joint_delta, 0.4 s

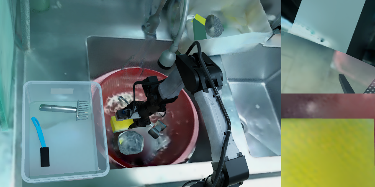R joints -10 168 79 2 -24 -90, 358 -300 36, 11 40 -91, 98 -17 4, 52. L joints 41 91 110 -90 18 37, 270 478 621, 44 -2 -90, 1 -100 3, 92. Camera 75 193 1175, 28 -45 -85, -46 -84 29

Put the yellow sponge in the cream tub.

R500500500500500500494 L500500500500500500501
